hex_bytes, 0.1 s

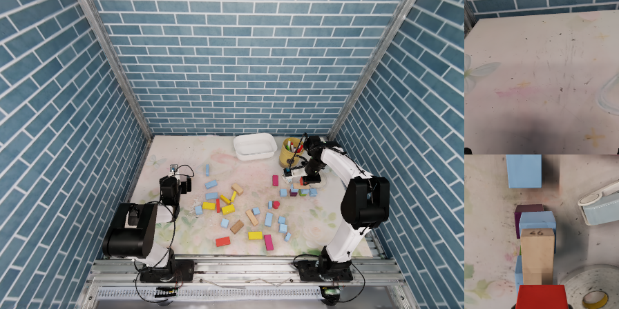R 346 768 474, 0 100 5, 0 -5 100, 28. L -259 787 502, -13 40 91, 99 11 10, 94. Camera 884, 1 77 64, 100 -1 0

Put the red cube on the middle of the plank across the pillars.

8017FA80A80C7FB801D7F800800800800800800000
